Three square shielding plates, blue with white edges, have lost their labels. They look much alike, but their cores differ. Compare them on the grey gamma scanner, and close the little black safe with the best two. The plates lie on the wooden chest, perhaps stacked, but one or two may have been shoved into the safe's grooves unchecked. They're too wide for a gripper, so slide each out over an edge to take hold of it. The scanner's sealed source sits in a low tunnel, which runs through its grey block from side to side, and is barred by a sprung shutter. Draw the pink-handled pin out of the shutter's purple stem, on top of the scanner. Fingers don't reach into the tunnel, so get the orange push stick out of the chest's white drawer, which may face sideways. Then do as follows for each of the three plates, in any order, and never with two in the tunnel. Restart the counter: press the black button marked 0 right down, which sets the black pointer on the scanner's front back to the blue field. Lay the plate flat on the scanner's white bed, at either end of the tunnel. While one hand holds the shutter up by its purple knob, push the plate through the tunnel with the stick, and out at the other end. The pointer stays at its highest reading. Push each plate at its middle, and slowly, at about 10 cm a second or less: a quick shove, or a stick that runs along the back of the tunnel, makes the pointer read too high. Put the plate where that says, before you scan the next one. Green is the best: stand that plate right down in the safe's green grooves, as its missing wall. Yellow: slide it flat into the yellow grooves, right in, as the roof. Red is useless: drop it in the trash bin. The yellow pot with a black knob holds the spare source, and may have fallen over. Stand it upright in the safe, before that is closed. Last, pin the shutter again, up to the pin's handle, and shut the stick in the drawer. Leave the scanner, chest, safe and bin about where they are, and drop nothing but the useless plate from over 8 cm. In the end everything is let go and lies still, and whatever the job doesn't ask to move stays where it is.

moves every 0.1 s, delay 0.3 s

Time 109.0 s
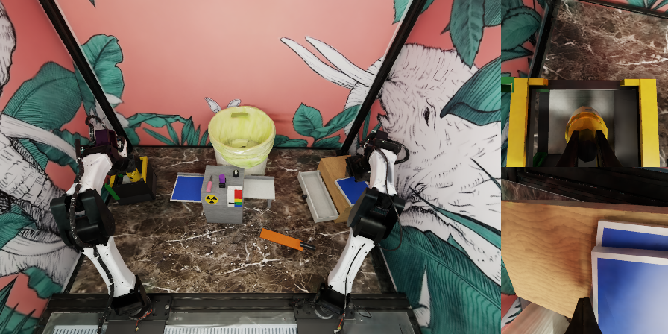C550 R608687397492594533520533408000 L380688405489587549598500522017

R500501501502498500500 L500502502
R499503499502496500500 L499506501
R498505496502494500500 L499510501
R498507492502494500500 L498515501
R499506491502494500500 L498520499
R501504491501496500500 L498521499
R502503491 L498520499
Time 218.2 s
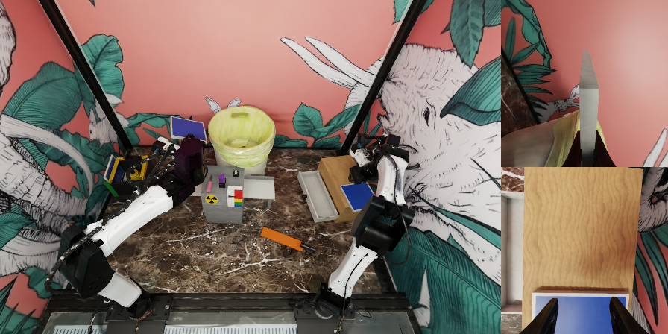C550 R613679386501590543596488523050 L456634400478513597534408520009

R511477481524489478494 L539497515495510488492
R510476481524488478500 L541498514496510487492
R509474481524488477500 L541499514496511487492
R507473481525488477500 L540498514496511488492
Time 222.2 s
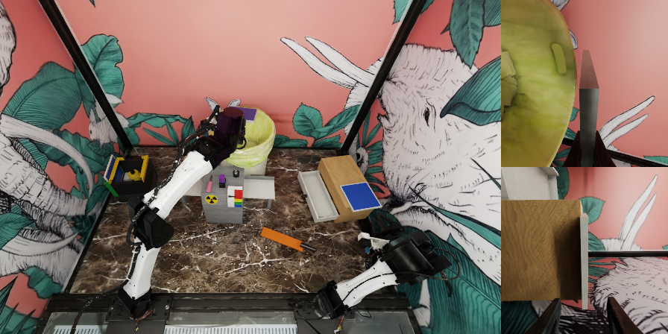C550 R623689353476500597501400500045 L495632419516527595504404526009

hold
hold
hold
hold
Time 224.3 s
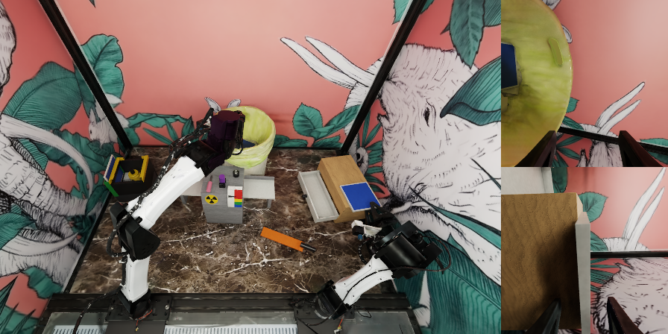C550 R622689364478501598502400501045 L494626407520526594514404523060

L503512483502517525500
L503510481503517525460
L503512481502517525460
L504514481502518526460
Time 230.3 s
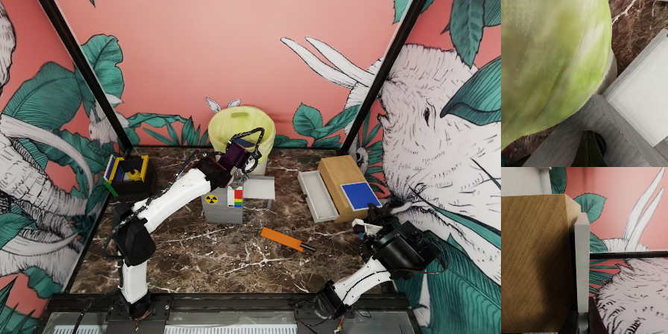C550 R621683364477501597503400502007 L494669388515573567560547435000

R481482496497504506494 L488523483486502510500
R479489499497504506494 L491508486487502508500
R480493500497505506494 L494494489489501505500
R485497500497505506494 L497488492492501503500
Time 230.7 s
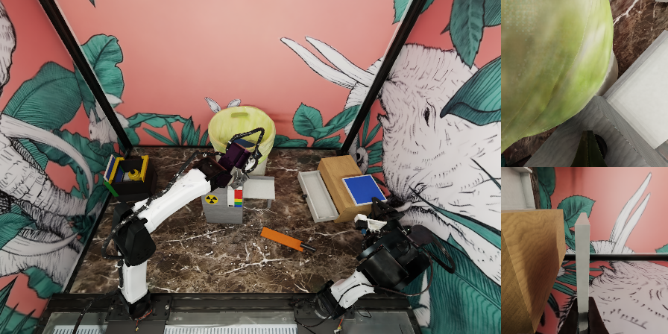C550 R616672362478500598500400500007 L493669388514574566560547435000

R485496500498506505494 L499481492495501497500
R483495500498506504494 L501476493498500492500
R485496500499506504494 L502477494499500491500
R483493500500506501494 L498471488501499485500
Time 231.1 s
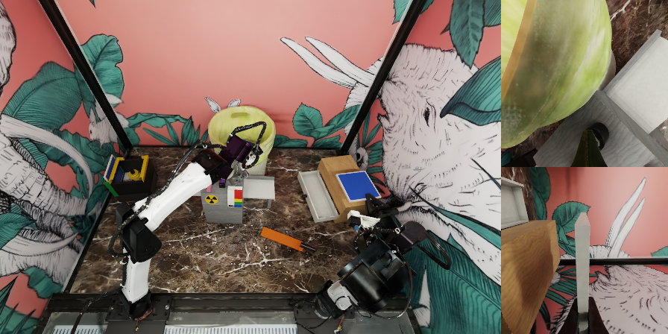C550 R609668362480500598502400500007 L493663387514577562558545432000

R482493501501507500494 L492465481503498479500
R475492501502508497494 L485462473504497473500
R472491501504509494494 L483454473507497468500
R471493501507511490494 L483460477508497467500
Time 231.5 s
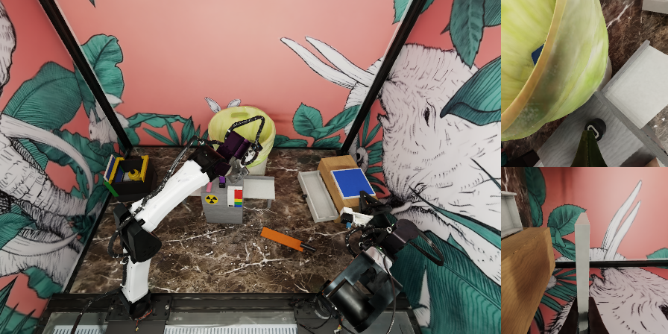C550 R601663362482498598502400499007 L493659383519577561560539431000

R471496501509512487494 L485472481508497468500
R486500501507511490494 L494483490505498476500
R487501500508512489494 L495492493504499477540
R484501501511512487494 L493496494505499477540
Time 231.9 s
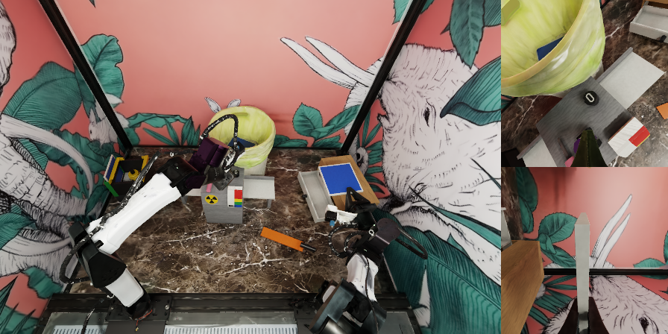C550 R584659362483492598492401490007 L483651372536567566572525435000

R480499499511510486494 L490500492504499480527
R479498499512510486494 L489496491505499478500
R480497499513511487494 L490494494507499476500
R483497499512510489494 L490497494506499479500
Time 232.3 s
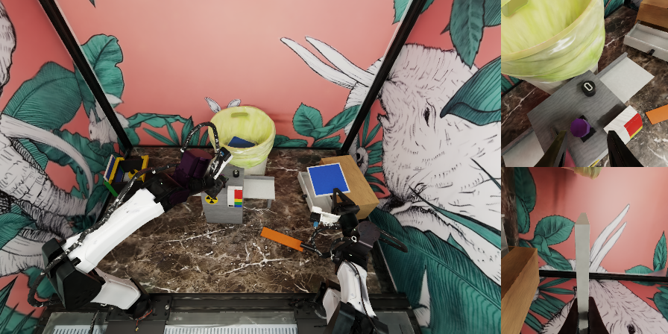C550 R575663363484490598485402487007 L479657369541563566576516437041

R482499499511511491494 L499498502505499483500
R482497499511512493494 L509496510505500486500
R488493498511511495494 L510495511504501489500
R489494497509512498494 L507497508503501492500
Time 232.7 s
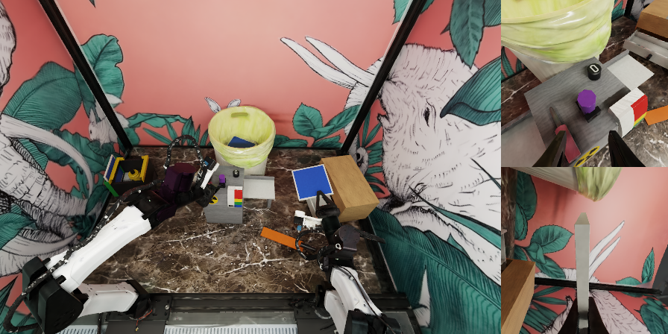C550 R565667364485487598476404484007 L474661367548555569580506440041

R489494498508513501494 L505496505502501494500
R489494497507510502494 L504496503502501495500
R489499497504510504494 L503497502501501495500
R489499498502512507494 L502498502501501496500
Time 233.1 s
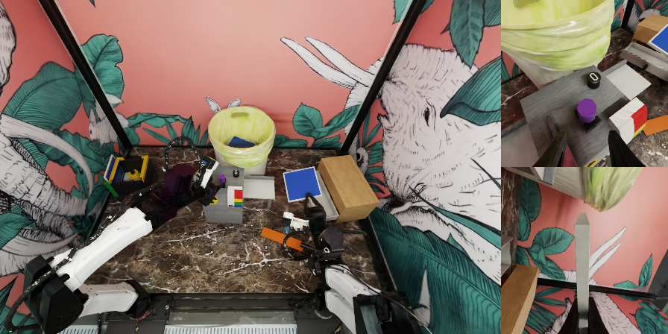C550 R555671364487487598472405484007 L476660369551550570580503440041

R489498498502510507494 L502499501501500497500
R486498499500510510494 L501498500
R484493501500511514494
R485490502501509514494
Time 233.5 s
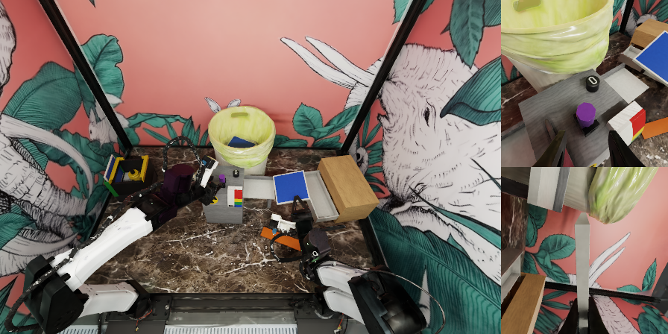C550 R545678363488493599472405490007 L477660370552548570580501440041

R481491502500508516494
R479493502498508516494
R477495501498506515494
R478497502498505514494
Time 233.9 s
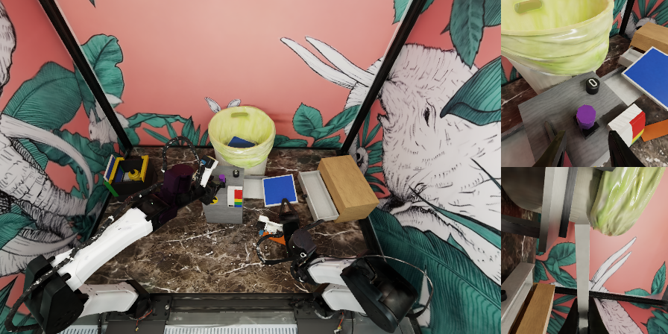C550 R538678363494495600481402494007 L477660370553547571580501440041

R484500503498506513494
R485501503498506512494
R489498503499505511494
R495501503500504508494
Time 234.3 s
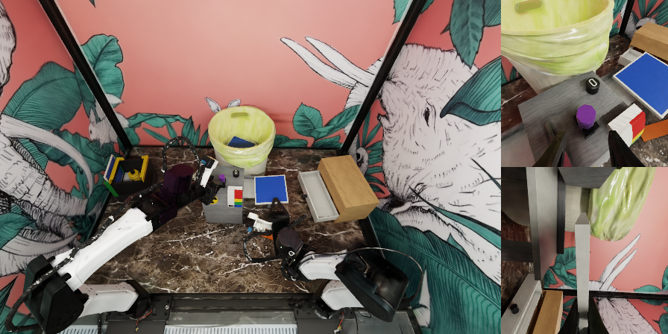C550 R528678362495499600492400498007 L477660370553547571580501440041

R498504504501504505494
R499507504501503504494
R498503504502502504494
R497497504503502506494
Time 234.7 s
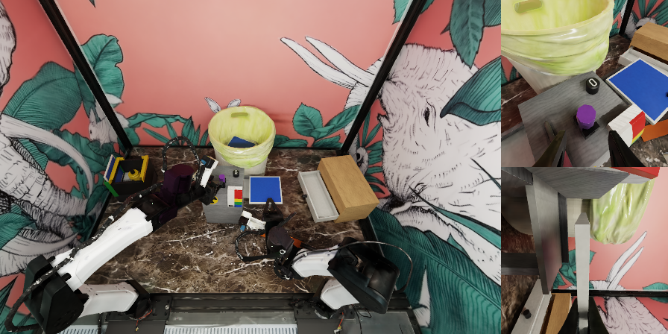C550 R524680363498502600497400502007 L477660370553547571580501440041

R497495504504502506494
R496496504504502506494
R498495503504502506494
R499492502504502506494
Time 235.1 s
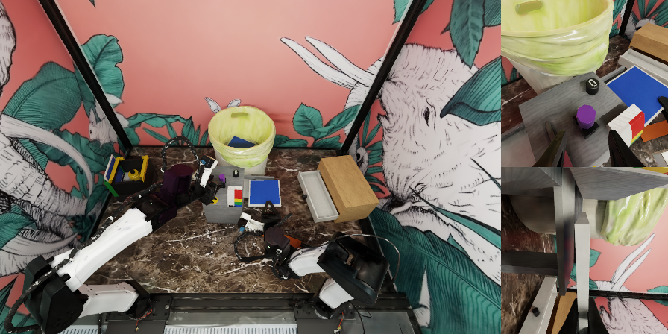C550 R523684363498504600495400504007 L477659370553547571580501440041

R500489502504502506494
R500489502504501506494
R500489502504501505494
R500489502504501505494
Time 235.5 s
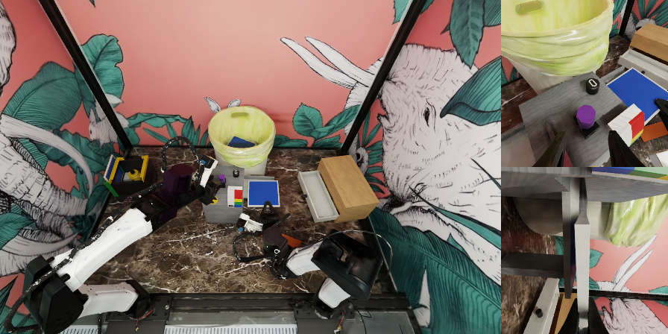C550 R523685364499505600496400505007 L477659370553547571580501440041

R500490502504501505494
R500493502503501504494
R501497501
hold
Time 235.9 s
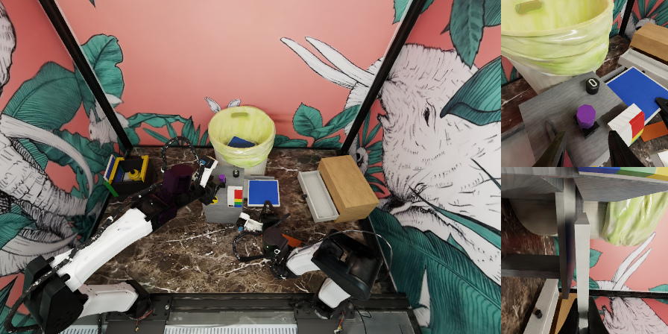C550 R523683364499502600499400502007 L477659370553547571580501440041

R501502500
R501503500
R500503500
R500502500
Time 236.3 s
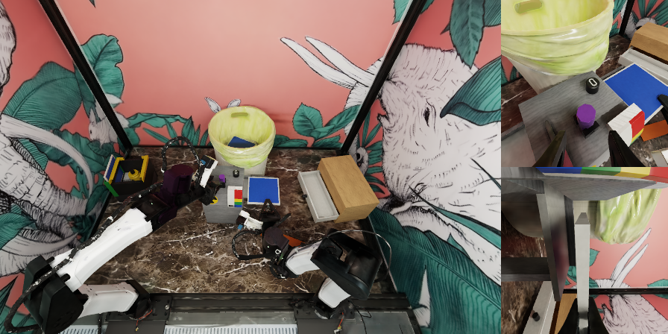C550 R523682364499500600501400500007 L477659370553547571580501440041

R500502500
hold
hold
hold
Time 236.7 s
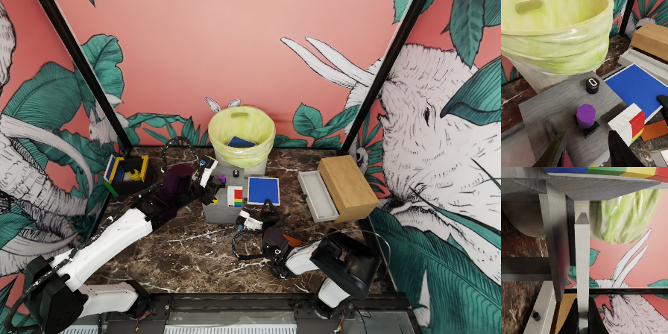C550 R523683364499501600501400501007 L477659370553547571580501440041

R499502501
R498506502
R497510503
R497507503
R497504503
R497500503503500503494
R496501503502500503494
R496500503
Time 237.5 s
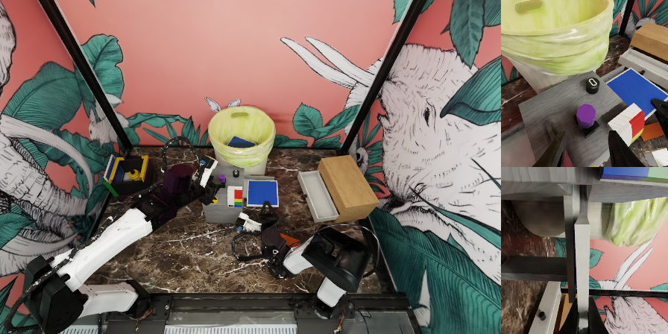C550 R522687365500503600498400503007 L477659370553547571580501440041

R496500503
R495501504
R494502504501500500494
R496501503
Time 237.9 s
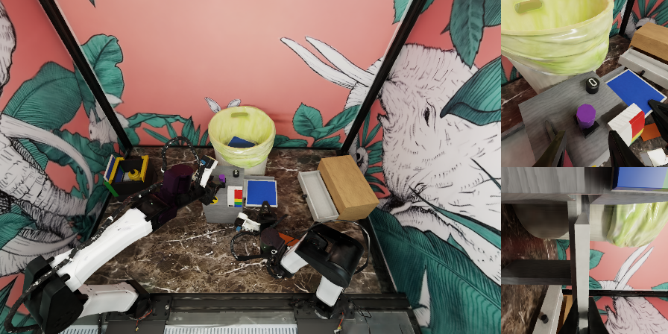C550 R521688366500502600500400502007 L477659370553547571580501440041

R498500501
hold
hold
R499500500
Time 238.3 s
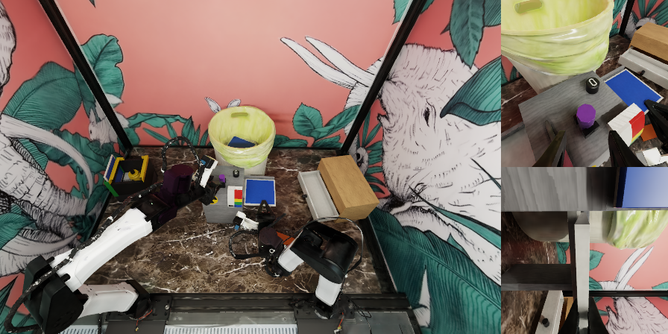C550 R520688367500501600501400501007 L477659370553547571580501440041

R498501500
R496500500
R494500500
R491500500
R489501500
R491502500
R492503500
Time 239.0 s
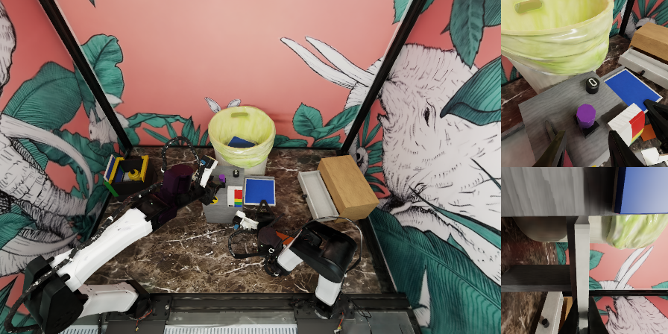C550 R519688367500500600502400500007 L477659370553547571580501440041

R492503500
R491503500
R492502499
R495502499
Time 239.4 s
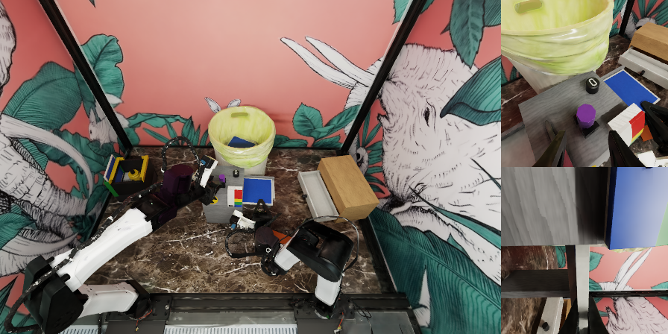C550 R516688367501500600502400500007 L477659370553547571580501440041

R496502499
R497502499
R497502499
R497502499
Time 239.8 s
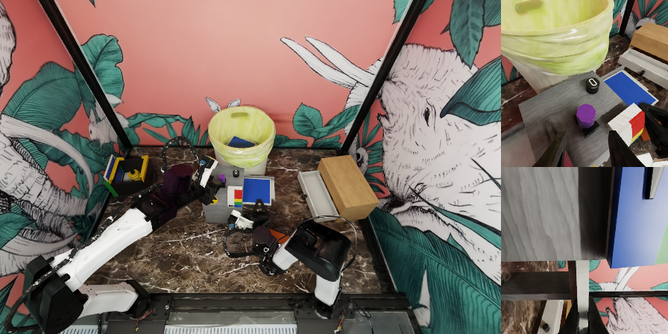C550 R515688367501500600502400500007 L477659370553547571580501440041

R497502499
R498502499
hold
hold
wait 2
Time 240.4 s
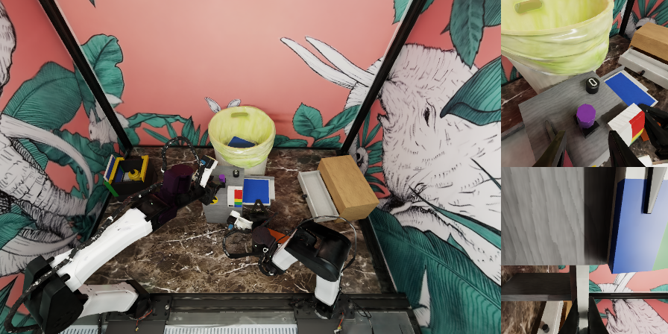C550 R514688367500501600500400501007 L477659370553547571580501440041

hold
R500500500500500501538 L502501502
R500500500500500501538 L503501504500501499500
R501500500500501501526 L506504509
R502501500 L510507514
R504500498500502501500 L513511519
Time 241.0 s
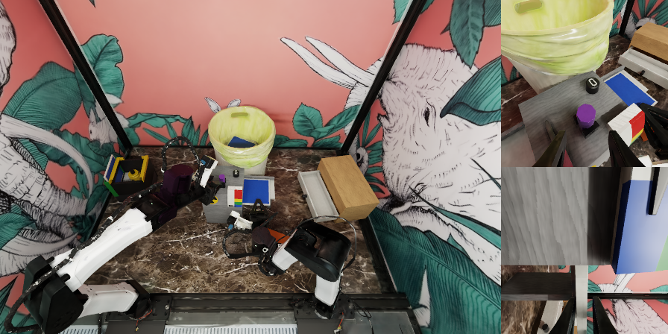C550 R514688367500501600500400501044 L477659370553547571580501440041

R506500495500503501500 L515511522
R504503483 L511502517
R502506472498501500500 L508494512503501498500
R504512466495498500500 L505488509503500497500
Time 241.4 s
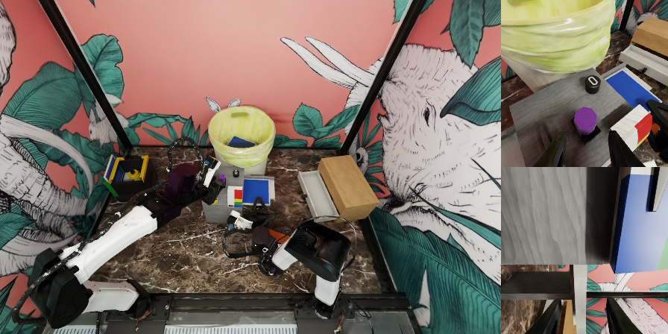C550 R515688367502501600500400501044 L479665373552550569580500440041

R508514467493498501500 L504488508503500497500
R516513474490498503500 L504489508503500498500
R520515479488498504500 L503491507503500498500
R526519484485497505500 L503492506502500498500
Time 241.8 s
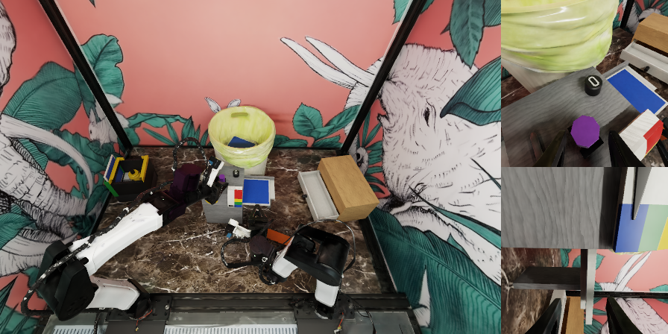C550 R514691358498504600500400504044 L480666374552550569580500439041

R527524486482496505500 L501495504
R528529487479494505500 L501498502
R529533486477494504500
R531537484475493504500
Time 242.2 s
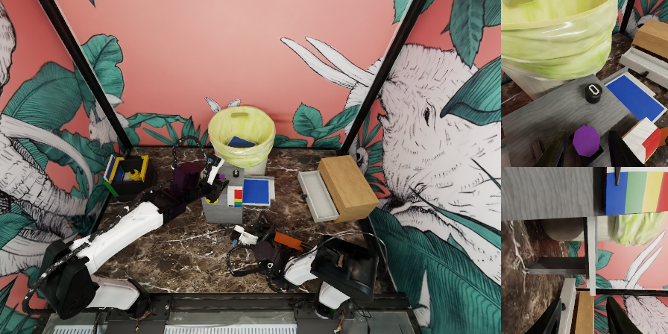C550 R519691352494513599508401513044 L481664376553547570580500439041

R530541481473491503500
R530541478472490504492
R528541476471489505492
R526539474470488506500
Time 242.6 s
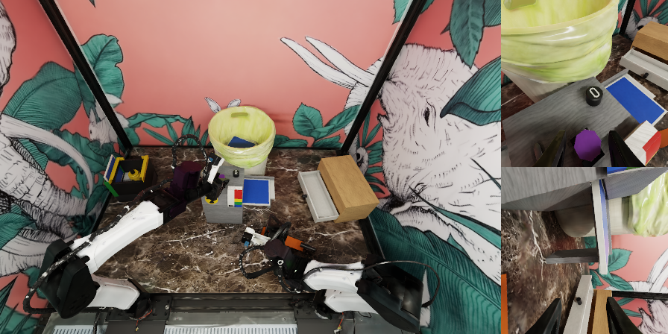C550 R528694350488527595518406529044 L481664376553547570580500439041

R524538472470487506500
R521537471470486506500
R518533471471485507500
R516529472472484506500
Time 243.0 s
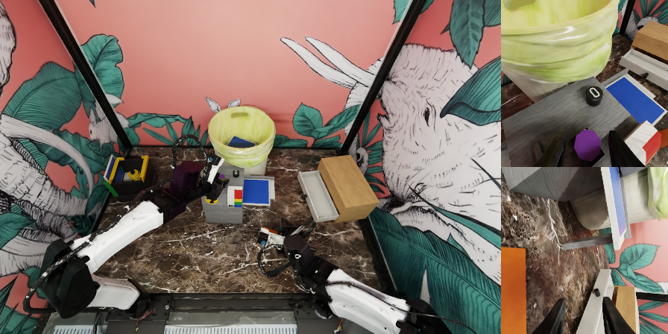C550 R540697347479544587528417549036 L481664376553547570580500439041

R514520472475483507500
R513514473476483508500
R513512473476484509500
R513513474475486510500
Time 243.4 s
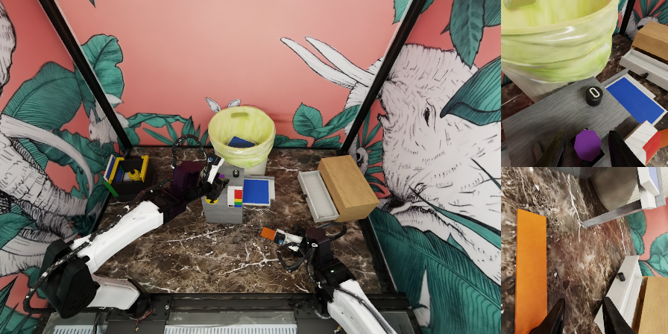C550 R552703343474562574531432567036 L481664376553547570580500439041

R514512474475487512500
R513509476476488513500
R512507477478489513500
R501503479485489512500
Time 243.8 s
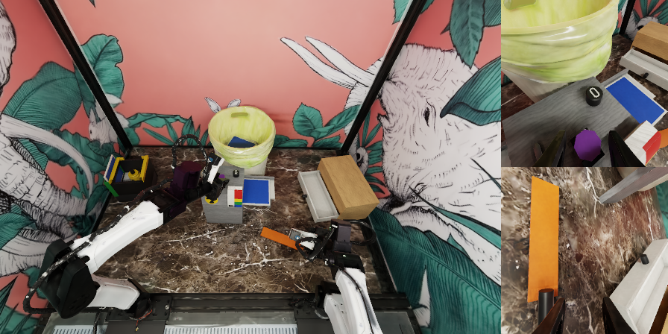C550 R562706341470575559533451580036 L481664376553547570580500439041

R499502480488491511500
R499500483489493511500
R501500486488495511500
R500500487490496510500
